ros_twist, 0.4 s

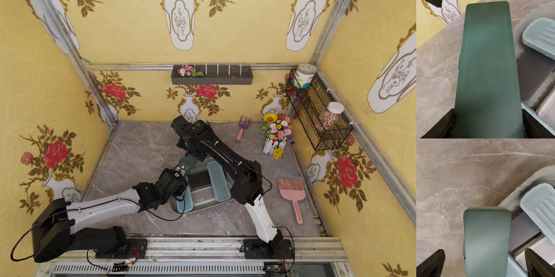R 368 16 192, 37 7 -93, -47 -84 -25, 89. L 269 85 136, 77 -16 -61, -45 -81 -36, 69. Camera -133 -59 885, 64 1 -77, 0 -100 0

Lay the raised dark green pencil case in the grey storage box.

right_twist: {linear: {x: 0.011, y: 0.006, z: -0.044}, angular: {x: 0.00, y: -0.01, z: -0.01}}
right_gripper: {position: 0.090}
left_twist: {linear: {x: 0.002, y: -0.001, z: 0.002}, angular: {x: 0.00, y: -0.01, z: 0.00}}
left_gripper: {position: 0.053}
